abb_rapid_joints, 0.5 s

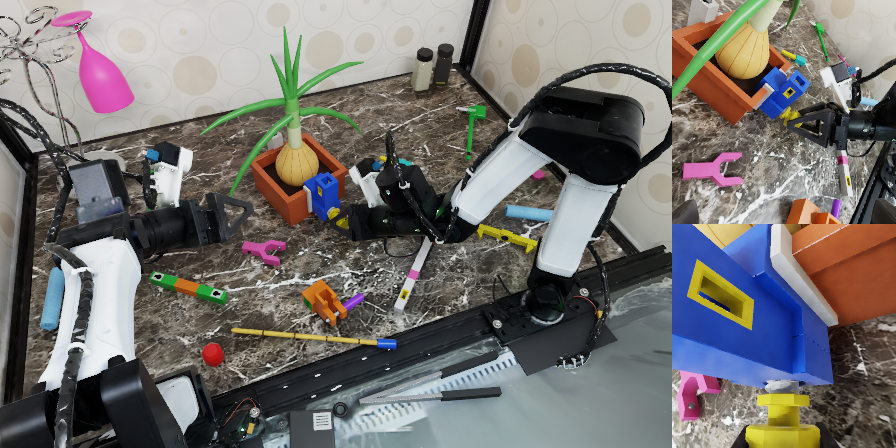R joints 45 96 26 37 2 40, 281 -32 41, 62 57 -54, 26 -80 -54, 34. L joints 1 56 40 -33 54 6, 243 175 198, 40 -80 -45, -58 -60 55, 95. Camera -237 166 730, 59 -21 -78, -34 -94 0
T_ROB_R: MoveAbsJ [44.6,96.0,26.1,37.4,1.8,40.1], vmax, fine, tool0;
T_ROB_R: g_MoveTo 33.9;
T_ROB_L: MoveAbsJ [0.6,56.5,40.2,-32.5,54.0,5.7], vmax, fine, tool0;
T_ROB_L: g_MoveTo 94.6;

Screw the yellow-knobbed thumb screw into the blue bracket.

T_ROB_R: MoveAbsJ [37.8,105.8,20.1,64.8,-13.3,56.1], vmax, fine, tool0;
T_ROB_R: g_MoveTo 0.0;
T_ROB_L: g_MoveTo 94.7;
